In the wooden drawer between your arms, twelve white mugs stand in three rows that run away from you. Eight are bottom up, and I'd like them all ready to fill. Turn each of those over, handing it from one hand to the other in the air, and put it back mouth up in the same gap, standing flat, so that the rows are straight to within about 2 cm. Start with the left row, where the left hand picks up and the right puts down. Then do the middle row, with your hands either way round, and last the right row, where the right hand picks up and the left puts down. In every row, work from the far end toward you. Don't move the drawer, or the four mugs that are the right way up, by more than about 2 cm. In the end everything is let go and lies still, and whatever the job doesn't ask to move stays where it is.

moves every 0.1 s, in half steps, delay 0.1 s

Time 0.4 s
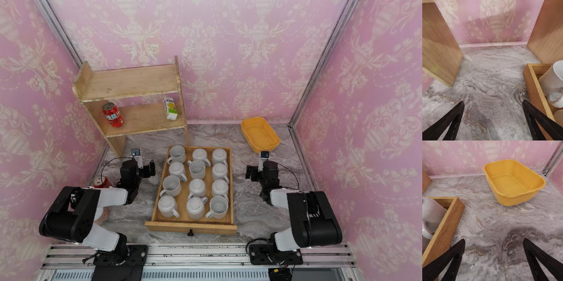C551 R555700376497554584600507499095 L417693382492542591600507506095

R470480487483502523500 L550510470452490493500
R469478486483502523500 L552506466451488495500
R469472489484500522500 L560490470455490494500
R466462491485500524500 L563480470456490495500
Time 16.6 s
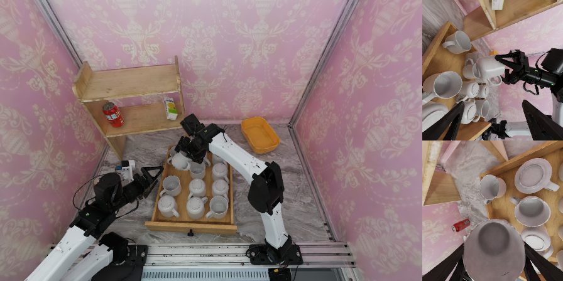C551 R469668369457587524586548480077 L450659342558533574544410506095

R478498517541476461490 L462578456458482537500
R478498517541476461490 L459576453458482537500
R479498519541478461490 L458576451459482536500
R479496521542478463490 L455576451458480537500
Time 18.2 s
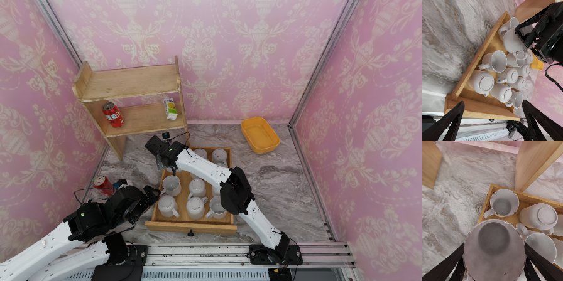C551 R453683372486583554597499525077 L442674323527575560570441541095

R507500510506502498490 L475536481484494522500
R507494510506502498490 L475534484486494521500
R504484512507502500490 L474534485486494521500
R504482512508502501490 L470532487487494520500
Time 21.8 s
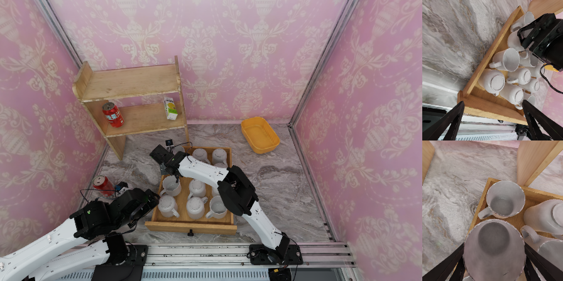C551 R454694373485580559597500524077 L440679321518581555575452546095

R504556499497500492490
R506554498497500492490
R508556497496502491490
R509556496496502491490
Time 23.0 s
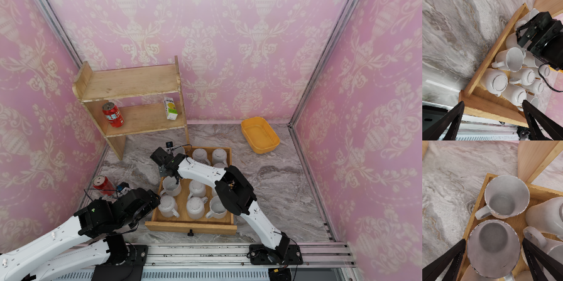C551 R454697374487580559597498524093 L440682320514584552576457549095

R501444484492494499500 L506496508490490520500
R518450494484494505500 L506496515489488521500
R531450504477492513500 L509500521485484526500
R542448513471490522500 L520502530480484530500
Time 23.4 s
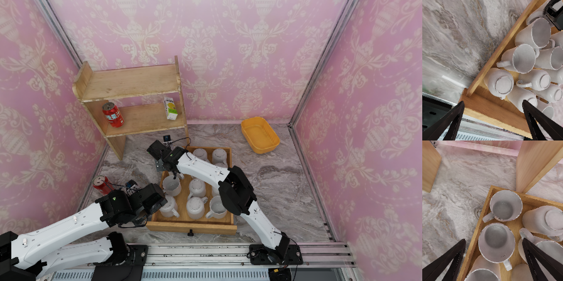C551 R453688375484580558597501525093 L443684322502590543578472556095

R554438525473490531500 L527512535475484534500
R553430517475490534500 L522514536481484527500
R541434501478488534500 L519508531486486518500
R521444491481486532500 L514506525491490512500
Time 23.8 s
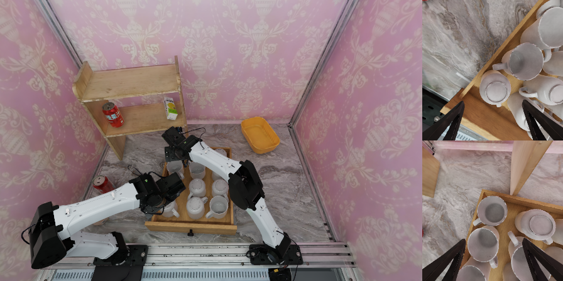C551 R462683382476584549596514522093 L449687328485593532578491562095

R507460482485486524500 L505502514493492510500
R508468481487488520500 L498502504494494509500
R512470483489490516500 L493502498496496508500
R519466485491492514500 L489504496496496508500
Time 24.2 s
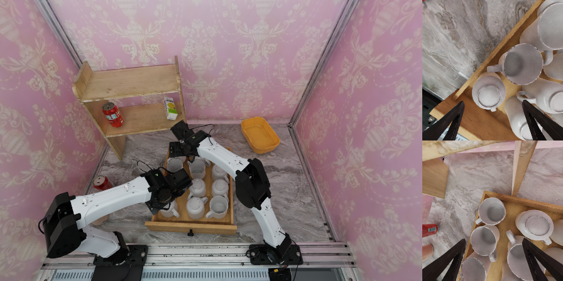C551 R464680382467584544594524524093 L452689330481594529577496564095

R520460490494494515500 L489506496496496508500
R519460488495494514500 L488508494497498510500
R516462488494494512500 L488510494497498510500
R516464488494494512500 L488512494497498510500
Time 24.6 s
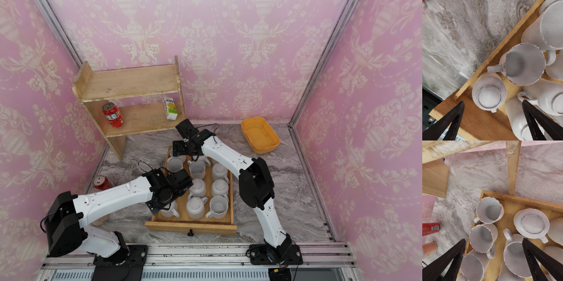C551 R467679383465584542593528523093 L451690330480594528577497564095

R513466488496494511500 L488512494497498510500
R511468484497494510500 L488508494497498510500
R506466485499494508500 L489504496499498508500
R504468485499494508500 L489502496499498508500
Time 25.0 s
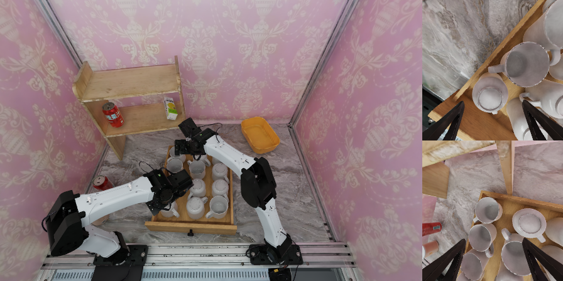C551 R469679383464584541593529522093 L451691330479594528577499564095

R502468486498494507500 L489502496499498508500
R502468486498494507500 L489502496499498508500
R503472488498496507500 L488500497499498506500
R504480489 L488498497
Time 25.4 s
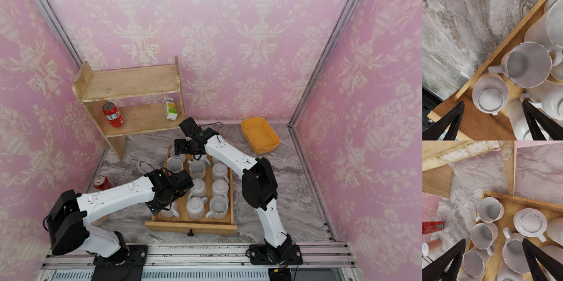C551 R469676382460582541592532524093 L451692330477594527576500565095

R505494494 L490498497
R504506495 L492498496
R502512496 L496498498
R502512499
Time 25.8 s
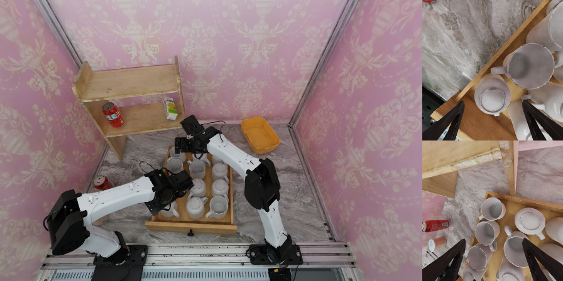C551 R469673381459582540591533524093 L450692330476593527576501565095

R500510500
R498508501
R498508501
R498508501
R498508501
R498508501
R498508501
R498508501
R498508501
R498508501
R498506501
R498506501
R498506501
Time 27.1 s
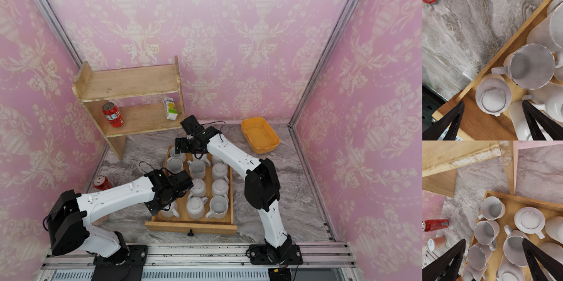C551 R469674381459582540591533524093 L450692330475593527576501565095

R498504501
hold
hold
hold
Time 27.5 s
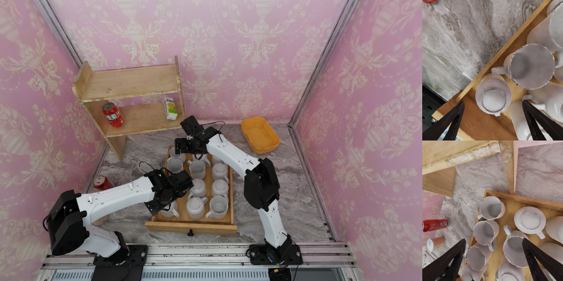C551 R469675381460583539591533524093 L450692330475593527576501565095

hold
L510512503503502498500
L518524504506504495500
L518540504506504495500
L514548505505502496500
L508550507
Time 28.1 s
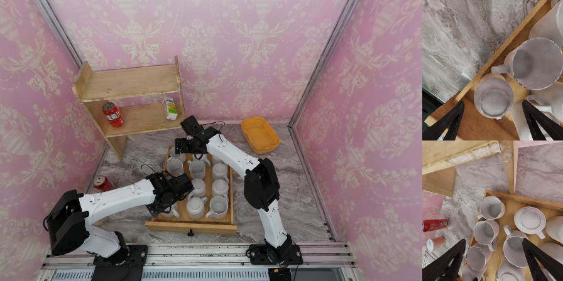C551 R469675381460583539591533524093 L450696329476593528577501564095

L505548506501500502500
L503540508
L502530509501496502500
L502518509
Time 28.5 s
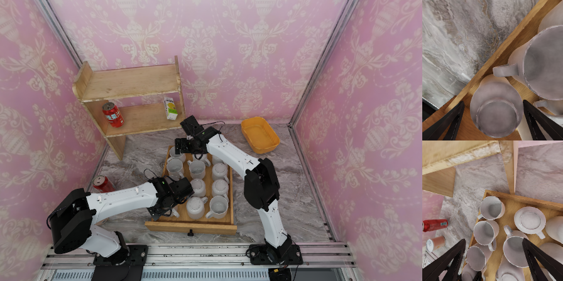C551 R469675381460583539591533524093 L450702328476593528577501564095

L503512508
L502510506
L499510506
L498508504
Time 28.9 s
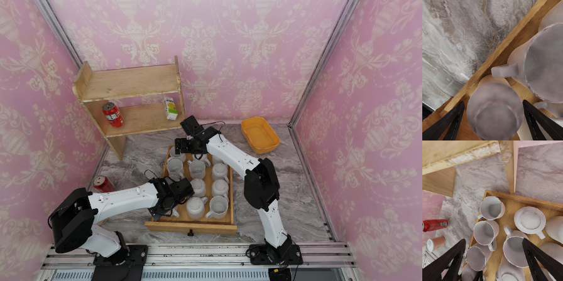C551 R469675381460583539591533524093 L450703329476593528577500564095

L500504503
L500500503500500500468
L498500501498500501468
L498500501498500501483
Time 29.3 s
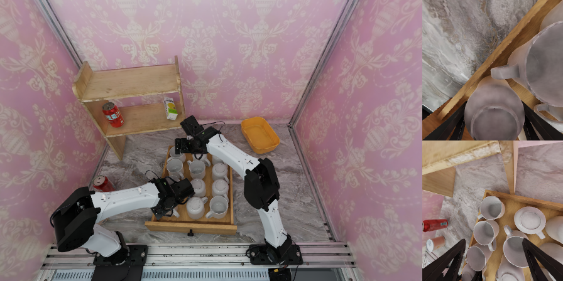C551 R469675381460583539591533524093 L450704329476593528577500564077

L498500501498500501488
L498500501498500501488
L498500501498500501488
R498492497498502511500 L494472495498500504490
R496484495497504520500 L489442488495500506490
R504482485495506526500 L488414487495500506490
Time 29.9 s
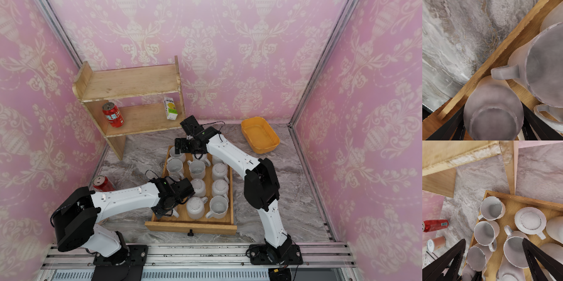C551 R468675381458582539591535523093 L449702329474593527576503564075

R517472477493506530500 L492394489
R518456481499506528500 L490414487
R515442481501506532500 L496414491500502497490
R515446476501506532500 L502412493501502494490
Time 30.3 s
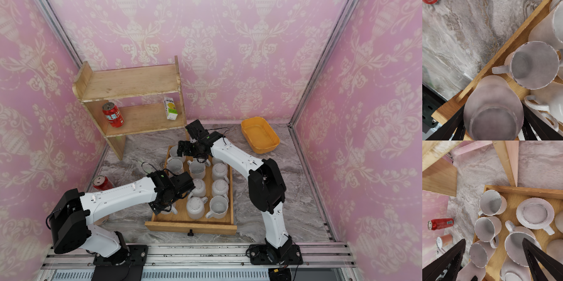C551 R471676378451579536587546518093 L449691329473593526576504564075

R517458472499506528500 L510414497503502490490
R521460464496508531500 L516414501505504481490
R523458457497508535500 L512420499505506474490
R529456445495510539500 L516430501504508462490
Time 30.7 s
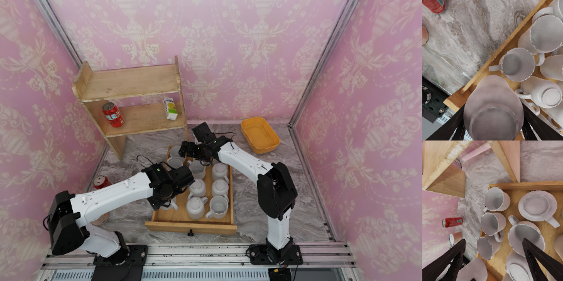C551 R474674373443575535582556512093 L452681330478593528576498564075

R528450441495510544500 L524438502507510452490
R520446437495510546500 L532446503507512447490
R514446429495510546500 L544450505511514442490
R514448429495510546500 L546458508511514439490
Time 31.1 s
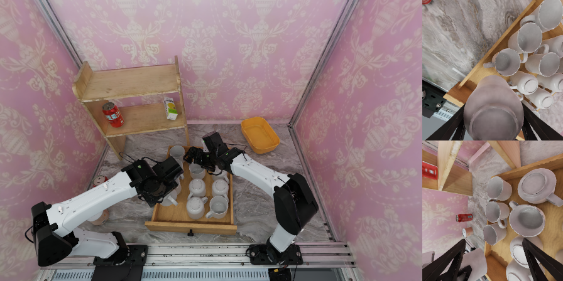C551 R478672363434567535573568505093 L452674331495595530575484564075

R516450428495510546500 L550460510512514436490
R514452426495510546500 L555458513514514432490
R515454424493510548500 L562454516517516430490
R516456425494510545500 L565450516518518428490
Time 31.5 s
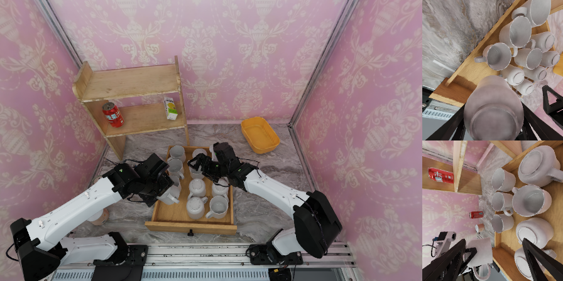C551 R483668353425556537558581496093 L454673332518593531569466563075

R518458428494512545500 L567444519522518426490
R518458431494512545500 L570438522523516425490
R519462433494514545500 L570434522524516422490
R519464435495514544500 L571426524526518422490
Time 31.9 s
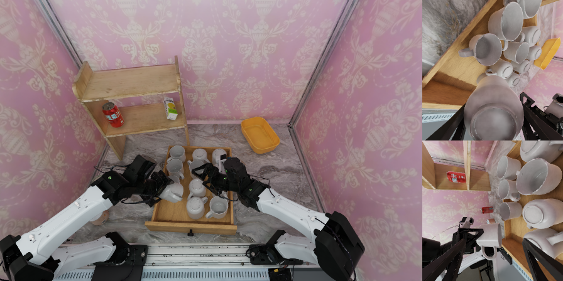C551 R486664340417542538541590489093 L457674333541585533558447562075

R520466440495514544500 L569418525527518419490
R519466445494514542500 L571410524531518419490
R521468451496514541500 L570404522533518417490
R517468457496512538500 L567396519534520419490
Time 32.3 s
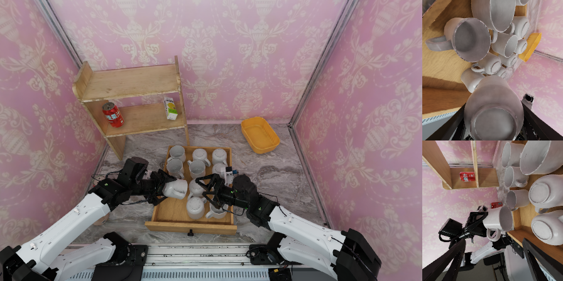C551 R489662329412528539523596483094 L462674336562570536541432561075

R514472462498510537500 L562386518537520419490
R511476479499508528500 L552388513536518435490
R506480485500506523500 L552388509534520436490
R504478485500504520500 L549390505533520435490
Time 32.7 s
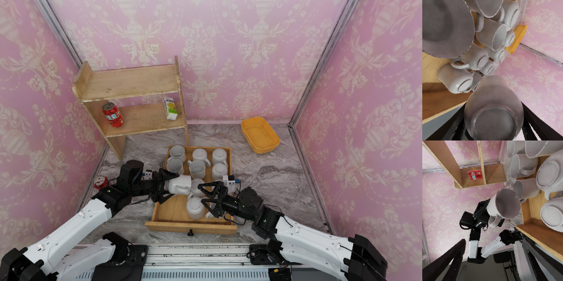C551 R490659323410517541509598480094 L467672339578551537523422559075

R502482486502502516500 L540402503532518446490
R504486495504502512500 L535416496527518457490
R504490505505504506500 L530420493526518465490
R502494509504504505500 L527432489523518467490
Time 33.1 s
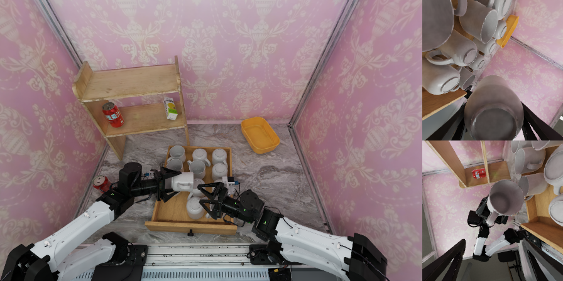C551 R489657321409512540504598480094 L470669340585536537510418557075

R500498510 L525442486521518471490
R498492511504504502500 L524446485519516473490
R500486513505502504500 L524444485521516474490
R503482510506502505500 L522438486522516476490
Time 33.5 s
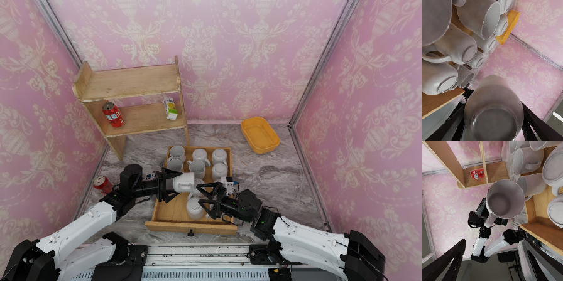C551 R488659322409514540505598479094 L471671339588532535506420559075

R503478508508502507500 L520434487524516479490
R503476500508502507500 L520432487525516481490
R503476500508500507500 L518434487525514481490
R503478500508500507500 L518436487524514482490
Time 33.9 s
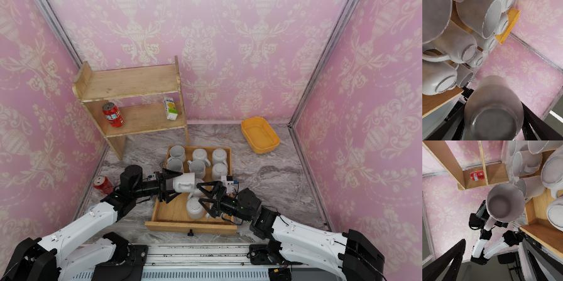C551 R488659323410514541505598478094 L472671339588531535504420560075

R502478499508500507500 L518438487525514483490
R503480500506500505500 L514442489524512485490
R503484500505500504500 L511448494522510486490
R503490500 L509458496517506490490
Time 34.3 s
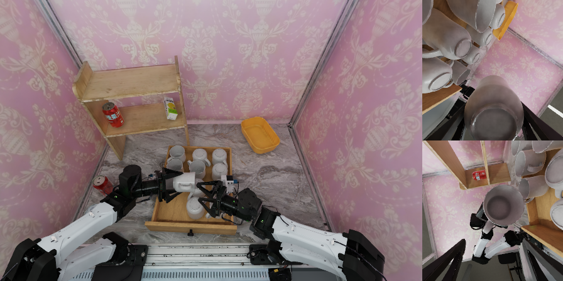C551 R488657323410511541503598480094 L473667338591525533503417556075

R501494502 L507472500512504493490
L504482502508500497490
L501490504
L498496504
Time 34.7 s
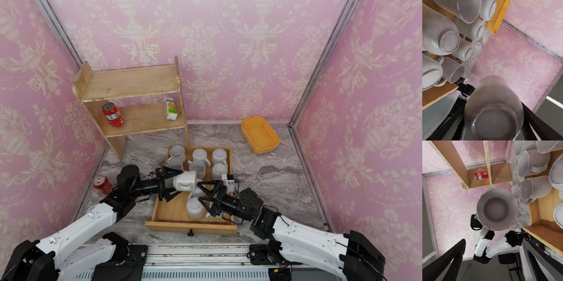C551 R488656323410510542502598482094 L474664338593520531501414551075

L498498504
L498498504
L498500504
L498500504
L498500504
L498500504
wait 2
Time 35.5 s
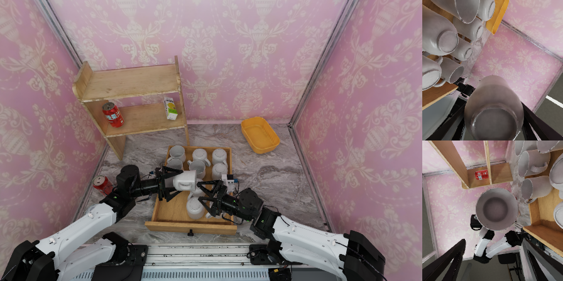C551 R488656323410510542502598482094 L474663338593520532501414551075

hold
hold
R487496510504500505500
R476490521504498509500
R461498542503498508500
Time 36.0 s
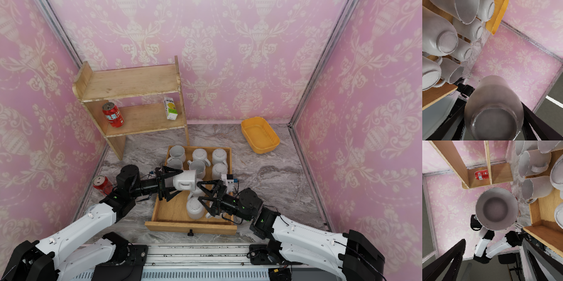C551 R488656324410509542502598482094 L474663338592520532501414551075

R455504554504498505500
R455502554502500503500
R459498546
R470494533504498505500
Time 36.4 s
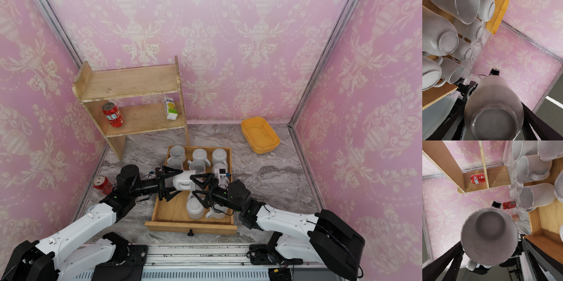C551 R480660334410512542504598480094 L474663338592520532501414551075

R480498523
R490496510
R494496502
hold
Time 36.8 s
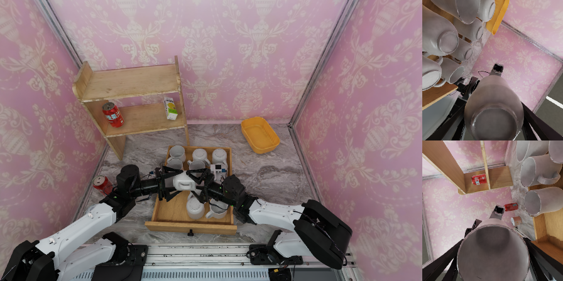C551 R477660337410510542502598481094 L474663338592520532501414551075

hold
hold
R500504500
R500504500499500498468
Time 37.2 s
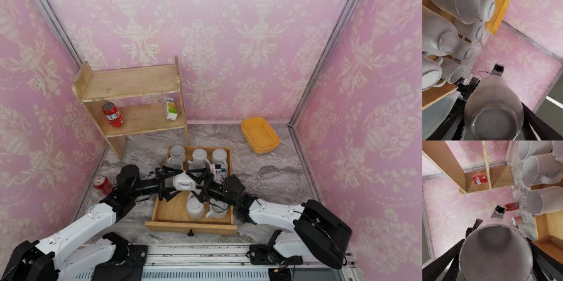C551 R477660337410509542502598481094 L474663338592520532501414551075

R500504500499500498468
R500504500499500498482
R500502500500500500487
R500502500500500500487
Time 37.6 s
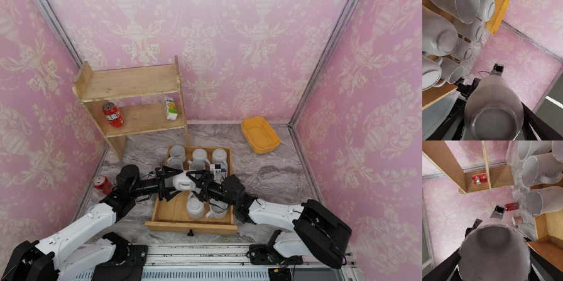C551 R477660337410510542502598481076 L474663338592520532501414551075

R500502500500500500487
L500500500500500500521
L500500500500500500521
R508514494498500497490 L486508485497508502515
R516518485498498494490 L472524473492514506500
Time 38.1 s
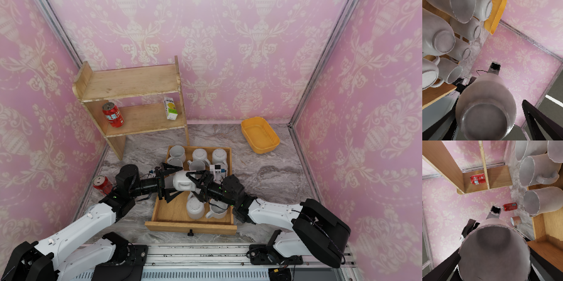C551 R477661338410511541503598480076 L474662338593519532500413550094

R529528488497500490490 L447522483494508509500
R538536491496500485490 L427518500498498511500
R532528493497500490490 L441516502497496510500
R507520492502498483490 L454522502503496518500
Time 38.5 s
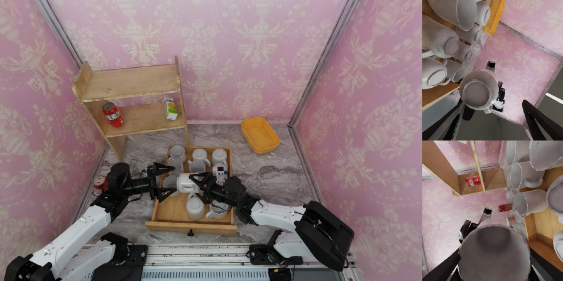C551 R481667337411518542509597478076 L465660339592519535502411546095

R486508491506496478490 L463534501505494529500
R470508487510492467490 L462534503512492539500
R460506487513490460490 L462532506517490545500
R458512484513488455490 L460540507513492550500
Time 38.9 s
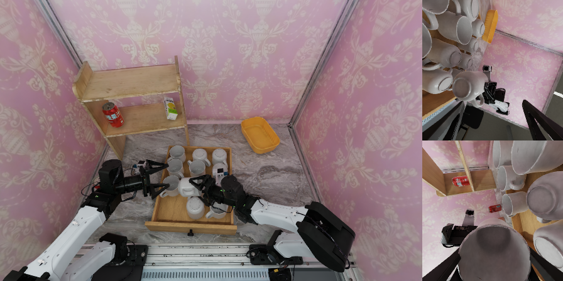C551 R479672336414531539524595478076 L460658341588525540510407535095

R462526486511488449490 L456548511511492554500
R468530484512486446490 L451546512509492556500
R470528483512486446490 L449544509509492556500
R472522483513486445490 L446540505511494557500
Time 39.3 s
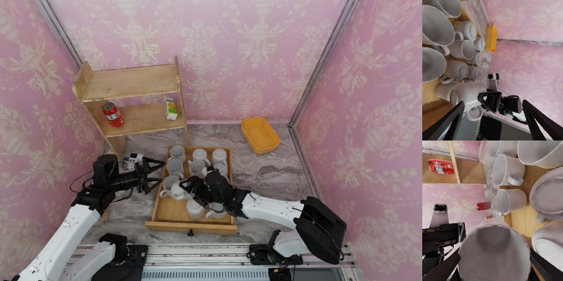C551 R471675334420549534547587485076 L454655343580535549530407519095

R474520482513484445490 L442538504511496557500
R480516483513484445490 L440538500509498558500
R485516484515484444490 L439538499509500558500
R491516484515484444490 L437538493508502557500
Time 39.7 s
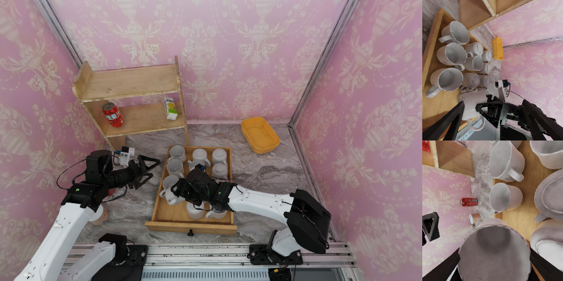C551 R464678331434569530571570496076 L446652346567547558554416505095

R494514485514484442490 L434538492508504557500
R500510487515484441490 L432536489509508556500
R505506486515482441490 L431536485509512556500
R510504487516482442490 L431538482509514556500
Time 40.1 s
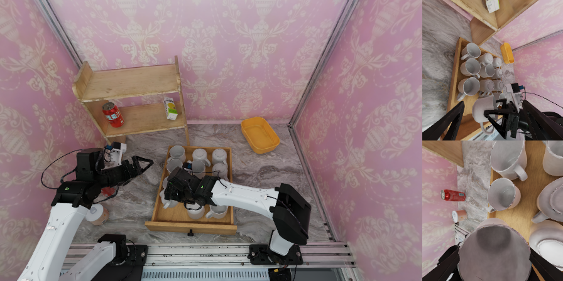C551 R460680329448581528585552507076 L437650347556553564572430495095

R514502489517482440490 L433540478507518555500
R516502488520482440490 L436540476504520552500
R514500489520482440490 L438538474505524549500
R514500489524482442490 L439540476500524550500
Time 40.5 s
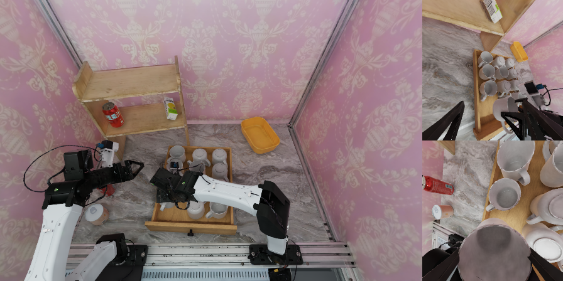C551 R456680328465589530593530519076 L426650346544558568587453484095

R514502492523484445490 L443540478496524548500
R522502496522488456490 L464538479491520534500
R519504495518492464490 L470536483487518530500
R513504498518494471490 L472534486485514526500
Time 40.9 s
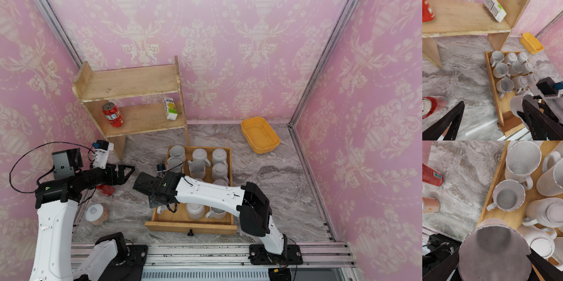C551 R454681326481592535595508531076 L418650346536563569593477473095

R502502499517494477490 L470530487485512524500
R499504496515494481490 L472532486485508519500
R508500497514496485490 L482534483484506512500
R514502502510500487490 L488532487484504509500
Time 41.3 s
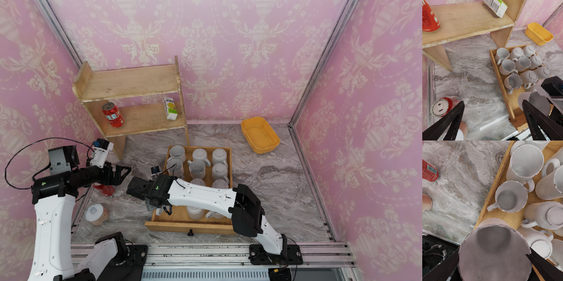C551 R451683326484591538594502534076 L414650347532566568594487468095

R516504505508502491490 L490532493483504508500
R516508508507504492490 L486530498483502508500
R516514508507506492490 L486528498485502506500
R516518508506506491490 L488530497484502505500
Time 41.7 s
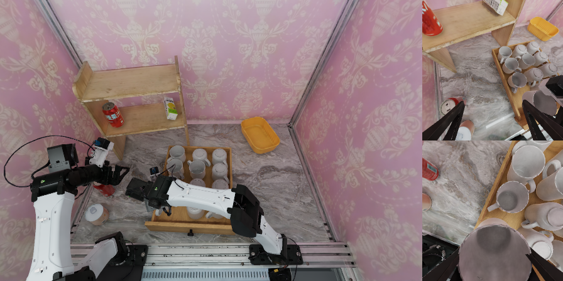C551 R450683326484591539594501535076 L412649348529568568594494466095

R516516505506506491490 L491530492484500502500
R516512505506506491490 L494530489484500499500
R518508504506504491490 L495528486485498496500
R518506504506504491490 L498528487485498496500
